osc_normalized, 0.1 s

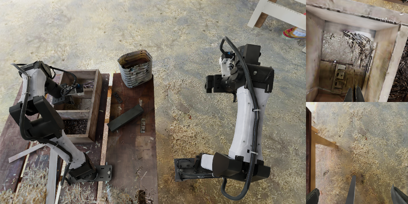R 279 -308 301, 48 0 -88, -2 -100 -1, 92. L 328 365 117, -1 -25 -97, -98 -17 6, 3. Camera -90 -29 866, 47 -2 -88, -4 -100 0

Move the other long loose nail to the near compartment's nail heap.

[0.000, 0.000, 0.000, 0.000, 0.000, 0.000, -1.00, -0.026, -0.008, 0.033, 0.001, -0.013, 0.111, 0.99]
